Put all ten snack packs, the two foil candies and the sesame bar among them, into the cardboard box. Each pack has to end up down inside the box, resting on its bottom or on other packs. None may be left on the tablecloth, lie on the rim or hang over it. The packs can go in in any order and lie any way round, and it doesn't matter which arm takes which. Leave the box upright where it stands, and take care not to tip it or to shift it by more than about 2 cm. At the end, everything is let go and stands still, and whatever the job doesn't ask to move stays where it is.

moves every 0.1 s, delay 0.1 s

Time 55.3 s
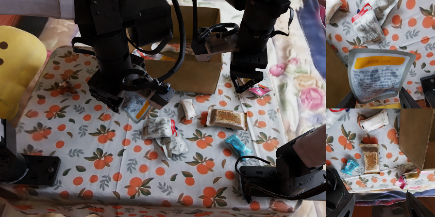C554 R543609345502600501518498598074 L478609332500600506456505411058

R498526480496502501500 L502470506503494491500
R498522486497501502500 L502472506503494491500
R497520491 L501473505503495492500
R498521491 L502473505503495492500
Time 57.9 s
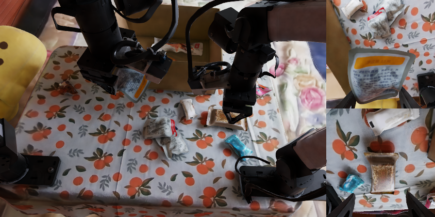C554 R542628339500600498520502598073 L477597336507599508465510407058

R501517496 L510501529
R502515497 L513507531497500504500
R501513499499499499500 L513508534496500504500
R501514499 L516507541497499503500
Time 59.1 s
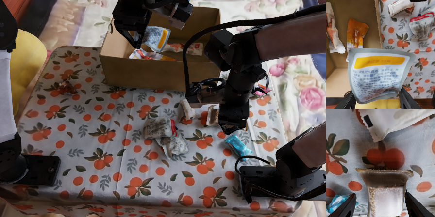C554 R542640338501600498519502598071 L487594368505600507479508402058

R501504500 L512512531501499499500
R501503500 L512521529500499500500
R501504500 L514528530500499500500
R501506499 L515534536501498499500
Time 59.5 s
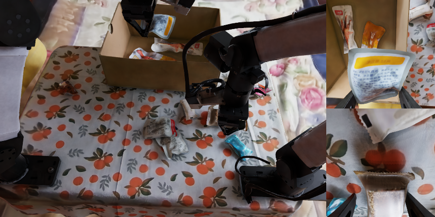C554 R542641338500600498519502598070 L490595379509599510484512402058

R502505499 L510530526
R502505498499499499495 L506536515496499504500
R503505497499499499495 L506543508494499506500
R503505496499499499493 L506553508492498507500
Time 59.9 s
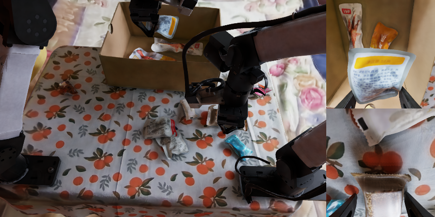C554 R542641339500600500519500598067 L493602386509599511487512402058

R503505495498499499493 L504547506492498506500
R503505494498499499493 L502548503492498507500
R503505494497499499493 L502550502492498507500
R503505494497499499493 L502551501492499507500
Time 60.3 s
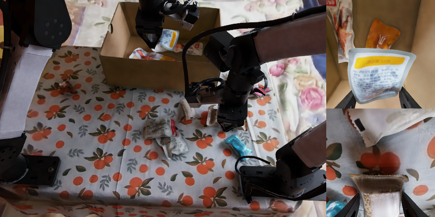C554 R541641339500600501519499598057 L493615387502600504489504401058

R503505494497499499493 L502553500493499506500
R503505494497499499493 L501551499496500504500
R504505494497500498493 L498546496496500504500
R504505494497500498493 L495542493495500504500
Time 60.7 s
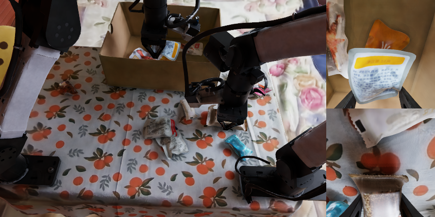C554 R541641339500600501519499598050 L495625389500600502489502401058

R504505494497500498493 L497530495496500503520
R504505494497499498495 L497523494496500503520
R504505494497499498495 L497518495496500503511
R504505494497499498507 L497518495497500503500
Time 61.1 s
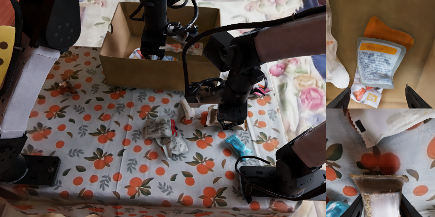C554 R541641339500600501519499598049 L494629388500600501489501401077

R504505494497499498500 L498518496497500503500
R504505494497500498500 L497519495497500503500
R504505494497500498500 L498516496497500503500
R504505494497499498500 L498514496497501503500
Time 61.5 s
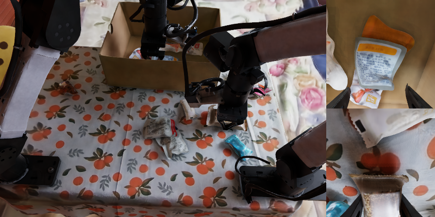C554 R541641339500600501519499598049 L494632388499600500490500401077

R504505494497499498500 L499495498
R504505494497499498500 L500475498
R504505494497500498500 L503458502503500497500
R504505494497500498500 L507449507508500493500
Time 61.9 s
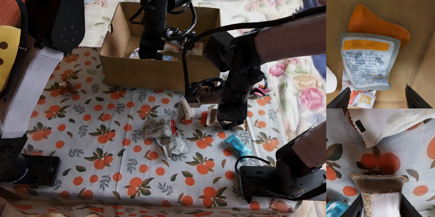C554 R541641339500600501519499598049 L492631386494600496490495401077

R504505494497499498500 L505446504509500492500
R504505494497499498500 L501437501510500491500
R504505494497499498500 L499428498511500490500
R504505494497500498500 L497424496511500490500
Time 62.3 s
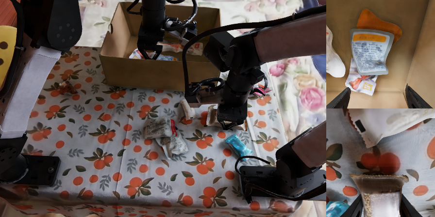C554 R541641339500600501519499598049 L492623386496600498490497401077

R504501494497500498500 L490432490509500491500
R504498494497499498500 L484442483507500493500
R503495496 L478450477505500495500
R503487496 L473463472501500498500
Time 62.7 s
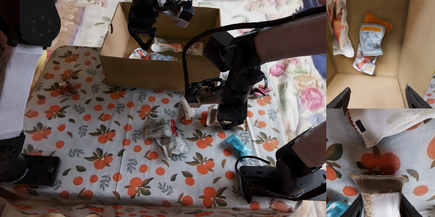C554 R542641339500600500519500598049 L488607382502600504490504401077

R501480499 L470474468499499500500
R497473505 L469481467498499501500
R494462514506499504500 L475484463499499501500
R495455517507499505500 L481484460499499500500
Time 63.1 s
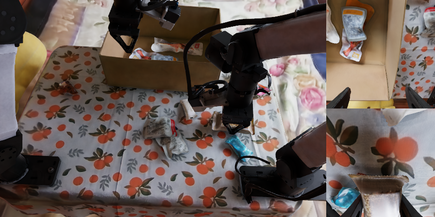C554 R544637335504600493519506598049 L478602371498600499491499400077

R498453518507499504500 L486485458500499500500
R502454520506499504500 L500486456
R507455521506499504500 L511488456502500498500
R509456522506498504500 L516489457502499497500
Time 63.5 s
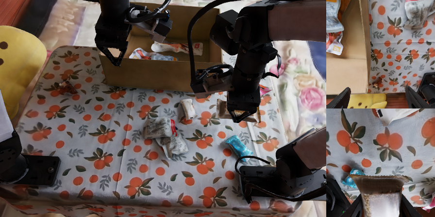C554 R545626336504600493518506598049 L475602360495600497491496400077

R512458523507497504500 L520492461502497497500
R515460524507497503500 L525493465503497496500
R519461523506496503500 L528494467503497496500
R522464524506496502500 L526502469502496496500
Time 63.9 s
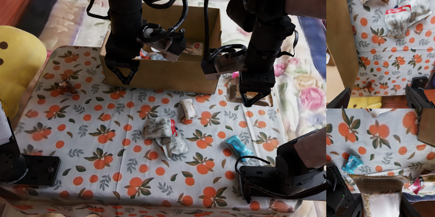C554 R551615341502600494519506598049 L483602345495600497490497401077

R524467526506495502500 L526511472502496497500
R525471525505495501500 L523517473501496498500
R528474525504495501500 L518526478500497499500
R529475525504495501500 L513534483
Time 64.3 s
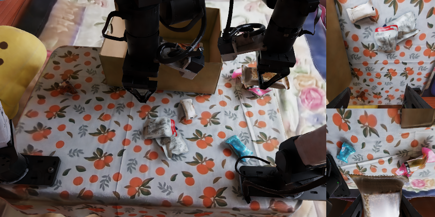C554 R558608347500600495518505598049 L491607338499600499492499400077

R528477523504495500500 L508535486
R520482518504495500500 L504524489
R518484515504495500500 L503519492
R518484514503496500500 L503517496
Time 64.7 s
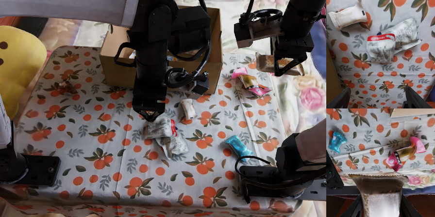C554 R565604352500600496516504599049 L493618334498600499494499400077

R518484514503497500500 L501518496
R515485513504497500500 L500516495
R513486511504498499500 L501512495
R511487509503498499500 L502509496
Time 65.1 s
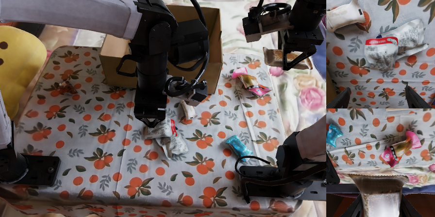C554 R570602355499600496514504599049 L493624334498600499495499400077

R511488508503499499500 L502508496
R512488508503499499500 L502508496
R512487508503499499500 L502508496
R511487509504499499500 L502508496
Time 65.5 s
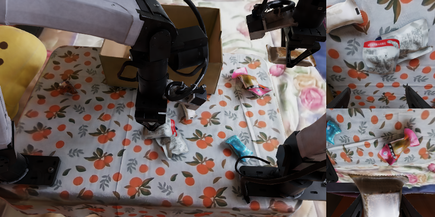C554 R572602356499600495513505599049 L493627334498600499495499400077

R509488507504500499500 L501504496
R507489506503500499500 L501501496
R506489505503500499500 L502499497
R506490505503500499500 L502499497
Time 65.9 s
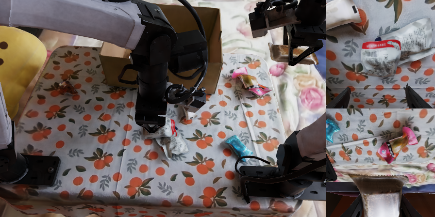C554 R573601357499600496513505599049 L493629334498600499495499400077

R506490504503500499500 L502499497
R506490504503500499500 L502499497
R505492504503500499500 L501499498
R503495502
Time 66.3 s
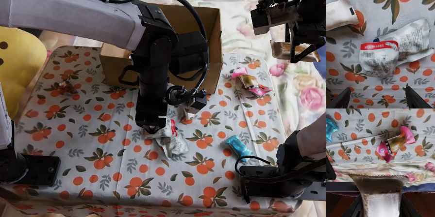C554 R573600358499600497513503599049 L494629333498600499494499400077

R503497500
R502498500
R502498500
hold
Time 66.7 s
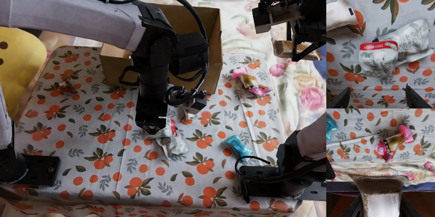C554 R574599359500600498513502599049 L494629333498600499494499400077

hold
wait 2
R488499509 L499507500501499500500
R476498518502500500500 L498515499501498500500
R475500518 L497514499
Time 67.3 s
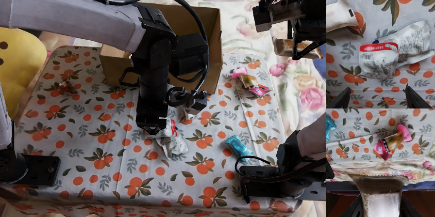C554 R573598360500600500512500599049 L494630333499600499494499400077

R470504520501502500500 L497513500
R467504523 L498515501
R462503527502502500500 L497518500
R474504520501503500500 L496514500
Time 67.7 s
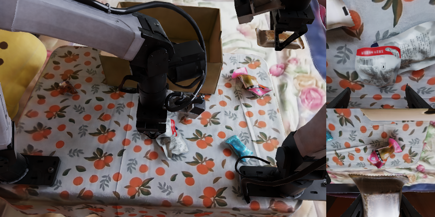C554 R564597366501600502510498599049 L494634332500600500495500400077

R474504520502503500500 L497513500
R470503523502503500500 L498513501
R462504528503501500500 L498515501
R473506519 L496513500
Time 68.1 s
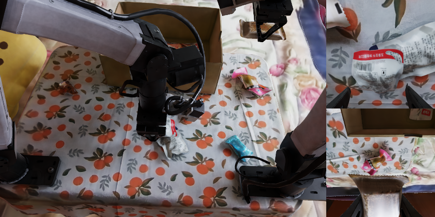C554 R556596374501600505511495599049 L494637332500600500495500400077

R473505519502502500500 L497511500
R469503523502502500500 L498510501
R461504527503502500500 L498511501
R472507517 L497510501
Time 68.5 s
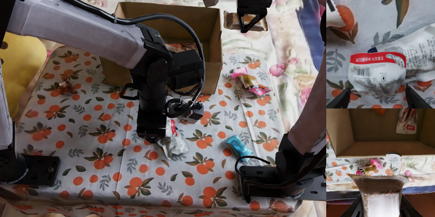C554 R547596382501600509510491599049 L494639332500600500495500400077

R473507516500502499500 L496509500
R470504521502502499500 L497509501
R462506526502501499500 L497509501
R460508525502501500500 L498508501500499502495
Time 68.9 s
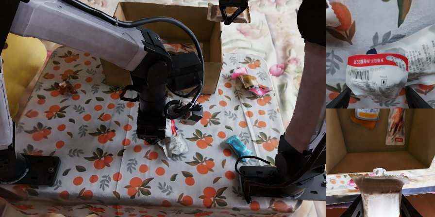C554 R538595389501599513510487599049 L494640332500600500495500400077

R460508525504501500500 L497507501500499502495
R461506524505502500500 L497506501500499502494
R464516522504502500500 L497506501500500503494
R467528521503502499500 L497506501500500503494
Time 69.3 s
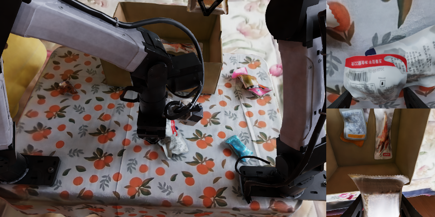C554 R527595398500598519510481598049 L494641332500600499496499400070

R472533518 L497506501500500502494
R480540510500501498500 L498506501500500502494
R487545504 L497506501500500502494
R495552495498501496500 L497506501500500502494
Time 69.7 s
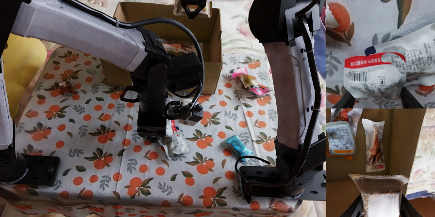C554 R519604405500597523510477597049 L494641332500600499496499400061

R498533490497500497500 L497506501500500502494
R497524491 L497506501500500503494
R495527494 L497506501500500503495
R496532492500500499500 L497506501500500502495
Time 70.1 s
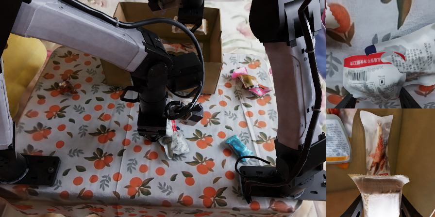C554 R519618406502598522510478597049 L494641332501600499496499400058

R497533490 L497506501500500502507
R496532491 L497506501
R496529491 L497506501
R496525490 L497506501
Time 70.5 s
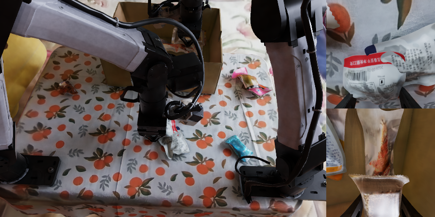C554 R520628405503597522510477597049 L494641332501600499496499400058

R496517491499500500521 L497506501
R496513491499500499521 L497506501
R496510491498500499512 L497506501
R496507492 L497506501
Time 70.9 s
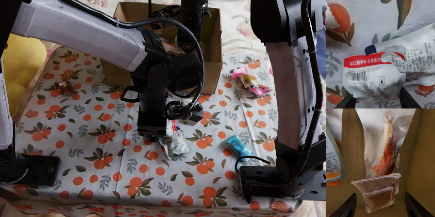C554 R520631405503597523510477597069 L494641332501600499496499400058

R495507492 L497506500
R495507492 L497506501
R496507492 L497506501
R498505495 L497506500
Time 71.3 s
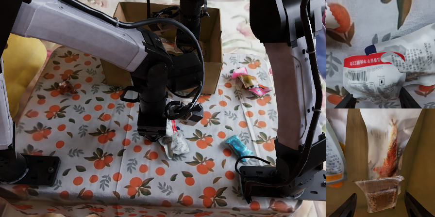C554 R519632404503598522510478597069 L494641332501600499496499400058

R500488498 L497506501
R500472500 L497506501
R499457502 L497503501
R497446507505501503500 L497500500
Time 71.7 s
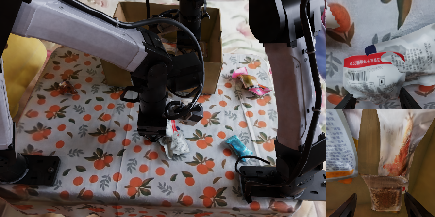C554 R520631401506598517510483598069 L494641332501600499496499400058

R497443507505502504500 L497497501
R497454506505501504500 L497496501
R501454502505504504500 L499489501
R507455493502506504500 L499482502
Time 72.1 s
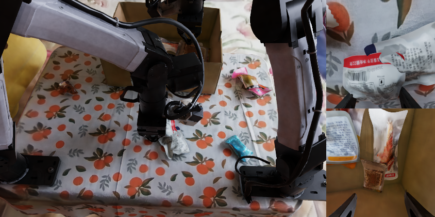C554 R520617401505598518511482598069 L493641332499600499496498400058

R509449490502508505500 L502475503
R506455497505507506500 L508476505501500497500
R510461491505508506500 L511470508502500495500
R517468481502510505500 L510465508502500495500
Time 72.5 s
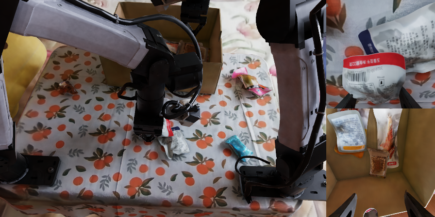C554 R522607397506598517517482597069 L491639331494600497496497400058

R523471472499511505500 L509461509503500494500
R519479479499509504500 L511465509503500493500
R521487478498510504495 L509462510503501492500
R524495472496511504495 L507459512503501492500
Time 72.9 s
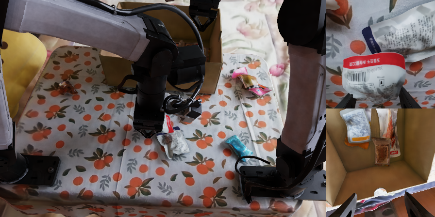C554 R527599390505598518526481595068 L490634331492600496496496400058

R528496466496512505500 L505456514503501492500
R521493476499510505500 L507461514504501492500
R518494476499510505500 L505462514504501492500
R519499472498511505500 L502462515503502493500
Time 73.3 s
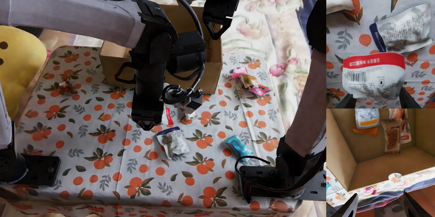C554 R535599379505599514535485592065 L490627332492600496496496400058

R523502466497513504500 L499458518503502493500
R517499476498510504500 L502462516504502492500
R514501475499511505495 L501463516504502492500
R514508470497512504495 L498463517504502493500
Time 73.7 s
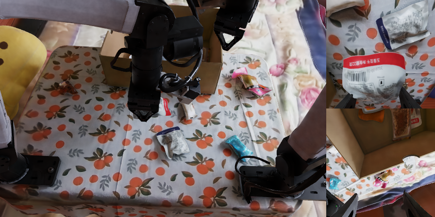C554 R541599370504599512545488589064 L488622335492600496496495400058

R516510463496513504500 L496461520504502493500
R511505474498511504500 L499465517504502492500
R508508474498511504500 L497466518504503492500
R506514471498512504500 L494466519504503493500
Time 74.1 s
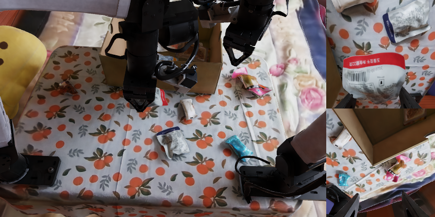C554 R545602359504600509554491584061 L487617338493600496496495400058

R506518464497513504500 L492464522504502493500
R503511474498511504500 L496466518504502493500
R499513474497511504495 L494467518504503493500
R496518471497511503495 L492468519504503493500
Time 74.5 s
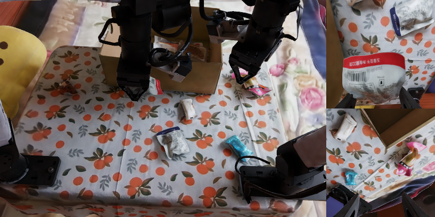C554 R548607349504600506564493577060 L484612343493600495496495400058

R496523464496512503500 L489467522504503493500
R496516474497510503500 L493469518505503493500
R496516475497511503500 L492470518505503494500
R494520472497511503500 L490470519505503494500
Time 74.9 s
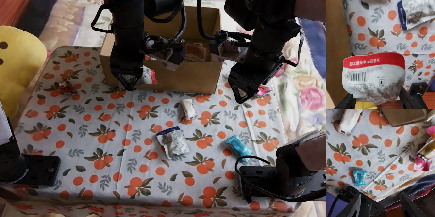C554 R548614339503600504571495571057 L481609348493600495495495400058

R495523467497511503500 L488470522505503494500
R495517474497510503500 L490473518505503494500
R495514478497510502500 L491474516505503494500
R495513481498509502500 L492474514505503494500
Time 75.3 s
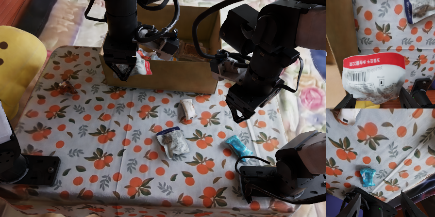C554 R547620330503600502576497565057 L477606352494600495495494400058

R496513481498508502500 L492474514505502494500
R497510484498507502500 L493475513505502495500
R497508487498506502500 L494476511505502495500
R497507490498504502500 L495477510505502495500
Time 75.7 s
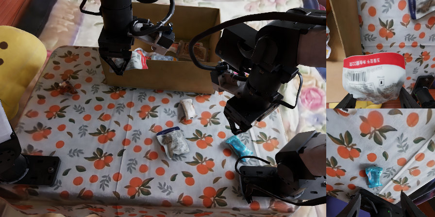C554 R546624324503600501580497560057 L475605355494600495494494400058

R497506491498504501500 L496478509505502495500
R497506491498503501500 L496478509505502495500
R497506491498503501500 L495478509505502495500
R497506491498503502500 L495479509504501496500
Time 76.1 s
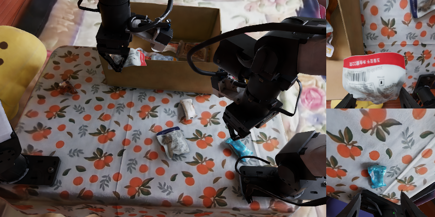C554 R546626322503600500582498557057 L474604357495600495493495400058

R497504493498502502500 L496479508505501496500
R498502495 L498481507505501496500
R498501497 L498482506504501496500
R498500497 L498482506504501496500
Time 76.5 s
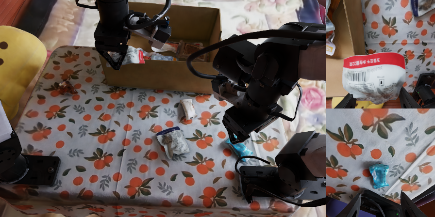C554 R546628320502600500583498556057 L474603357495600495493495400058

R498500498 L498483506504501496500
R498500498 L498486504504501496500
R498501498 L498489502503501497500
L499492501
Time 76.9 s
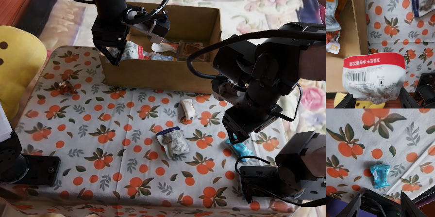C554 R545628320501600499583499555057 L473600359497600498492497400058

L500496501
hold
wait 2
R501510499495500496500 L504501515
R502519498491500493500 L507502529501500500500
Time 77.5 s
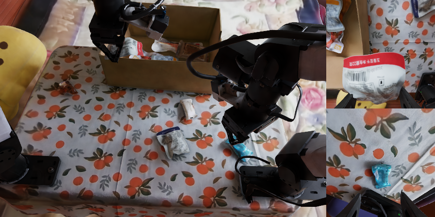C554 R545628320500600499583500556057 L473598359499600499492499400058

R502519498490500493500 L508506530
R503516497493500495500 L509515532500501503500
R502513499496499498500 L511515535501502502500
R503515498497500498500 L512513541502502501500
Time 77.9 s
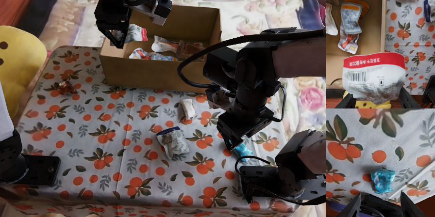C554 R545634319507599490583500556057 L476596369502600503493503400058

R504511498497500498500 L507513529
R504508499 L508515530501502502500
R502508500 L510516534502502501500
R502510500 L512517541503502501500
